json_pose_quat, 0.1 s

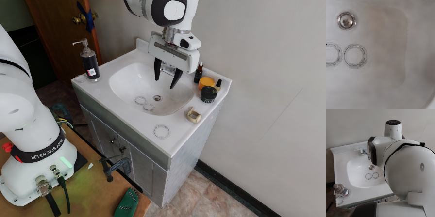R 420 -140 122, -19 2 -98, -6 -100 -1, 71. Camera -39 -440 534, 58 38 -72, 59 -80 6
{"arm": {"position": [0.420, -0.140, 0.122], "rotation": [0.006, -0.995, 0.029, 0.094], "gripper": 0.071}}

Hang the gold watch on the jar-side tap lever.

{"arm": {"position": [0.424, -0.183, 0.111], "rotation": [0.005, -0.991, 0.025, 0.132]}}
